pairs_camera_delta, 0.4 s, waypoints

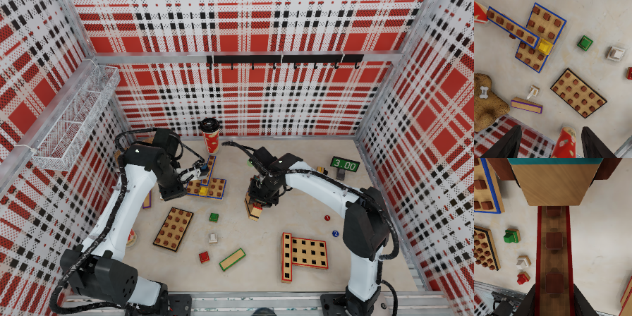R 63 161 861, -33 59 74, 93 35 14, 31. L -187 92 768, 6 37 93, 32 87 -37, 59. Camera 899, -1 -64 -77

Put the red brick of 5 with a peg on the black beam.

R: position x=+20 y=-32 z=+40 rotation rx=+23.4 ry=-0.3 rz=-9.6 grip=-14 | L: position x=+0 y=+0 z=+0 rotation rx=+0.1 ry=+0.0 rz=-0.3 grip=+1
